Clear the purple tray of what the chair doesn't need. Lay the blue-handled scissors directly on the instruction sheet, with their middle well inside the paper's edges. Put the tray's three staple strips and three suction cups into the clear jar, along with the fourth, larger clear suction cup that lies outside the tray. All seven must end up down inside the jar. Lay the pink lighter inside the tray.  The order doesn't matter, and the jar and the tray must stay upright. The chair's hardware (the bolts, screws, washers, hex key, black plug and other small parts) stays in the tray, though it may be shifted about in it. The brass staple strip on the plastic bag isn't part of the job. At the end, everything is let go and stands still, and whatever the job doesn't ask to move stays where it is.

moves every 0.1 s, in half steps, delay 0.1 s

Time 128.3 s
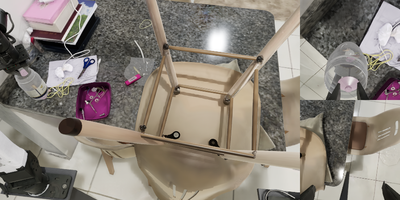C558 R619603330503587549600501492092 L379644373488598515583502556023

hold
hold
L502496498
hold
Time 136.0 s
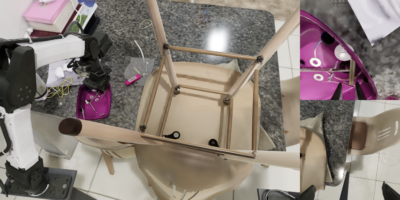C558 R619603330503587549600501492092 L443676373501600501547499588016

L502500496
L502504496
L502504496
L502504496
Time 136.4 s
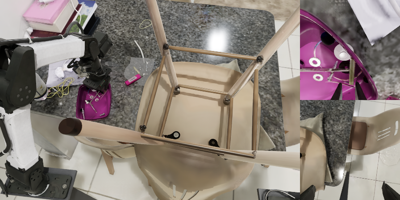C558 R619603330503587549600501492092 L443676373501600502547498588016

L499504494
L499504494
L499504494
L499502494
L499502494
L499502494
L499502494
L499502494
L502496498
L502488502
L502472502
L505456505
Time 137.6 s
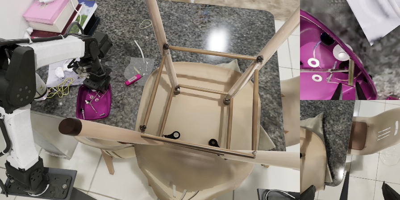C558 R619603330503587549600501492092 L443676373501600502547498588016

L506464501504502498493
L512472501507502495494
L510482501508502497500
L506488501506502497500
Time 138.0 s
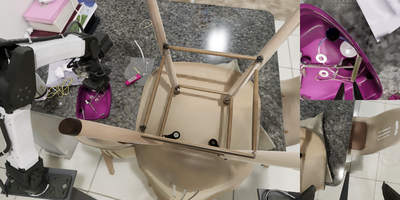C558 R619603330503587549600501492092 L443675371500600499548501588010

L504490503508502497500
L502492504506500497500
L502492504
L505494507
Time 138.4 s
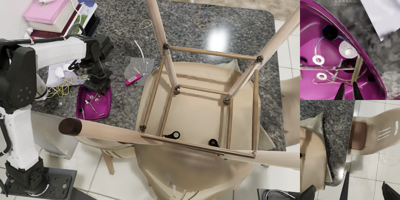C558 R619603330503587549600501492092 L444677371500600500548500588010

L505496509
L503496508
L502496504
L502496504
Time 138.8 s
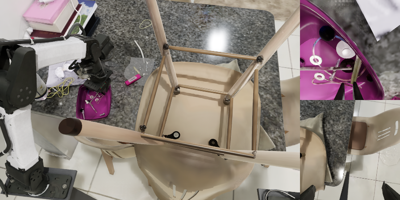C558 R619603330503587549600501492092 L444677372501600501548499588010

L500496502
L500496502
L500496502
L500496502
L500496502
L500496502
L500496502
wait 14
L500496502
L498494502
L498494502502500500512
L498494504502500500512
L498494502502500500506
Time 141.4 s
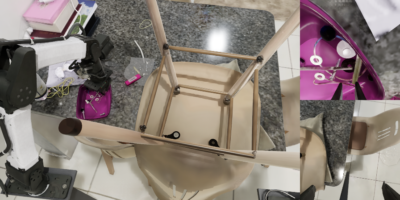C558 R619603330503587549600501492092 L444677372501600501548499588018

L498494502
L500494502
L500494502
L500494502
L500494502
L500494502
L500494502
L500496502
hold
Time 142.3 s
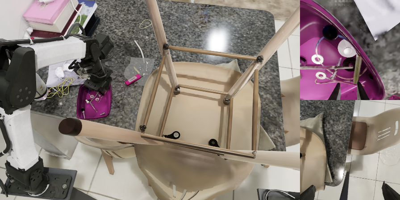C558 R619603330503587549600501492092 L444676372501600502548498588021

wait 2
L500504500
L502508500
L502512500
L502516496
L499516492
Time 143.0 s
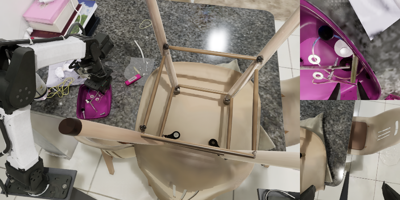C558 R619603330503587549600501492092 L445676373502600503548496588021

L497516490
L497516488
L497516488
L497516488
L497516488
L497514490
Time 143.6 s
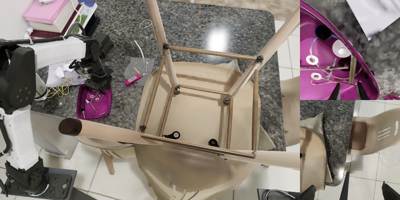C558 R619603330503587549600501492092 L445676373502600504548496588021

L499512492
L499510494
L500508496
L502506498
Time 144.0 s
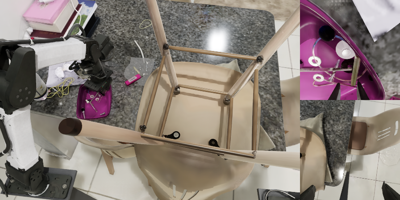C558 R619603330503587549600501492092 L444677372502600503548497588021

L502506498
L502506498
L500506498
L500506500
L500506500
L500504500
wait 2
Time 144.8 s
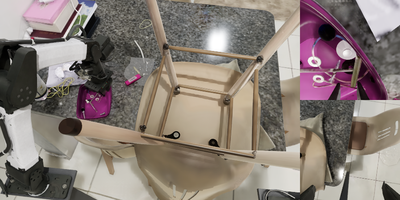C558 R619603330503587549600501492092 L444678372501600502548498588021

hold
L498500504500500500495
L497500508500500500495
L497500508500500500494
L499500508500500498494
L499500508500500498494
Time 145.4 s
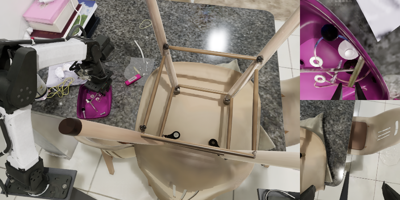C558 R619603330503587549600501492092 L444678372501600502548498588015

L499500508500500500495
L499500510500500500495
L499500510500500500495
L499500508
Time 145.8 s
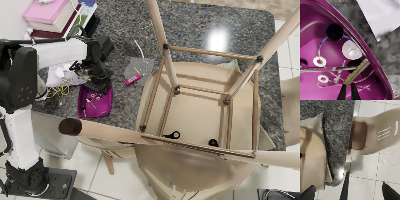C558 R619603330503587549600501492092 L444678372501600501548498588003

L498500504
L500500504
hold
L500482504504502498500
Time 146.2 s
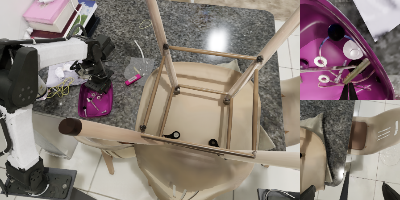C558 R619603330503587549600501492092 L445678373501600502548498588000

L500464502507502495500
L500440502507502495500
L500418502509502495500
L503404510508502497500
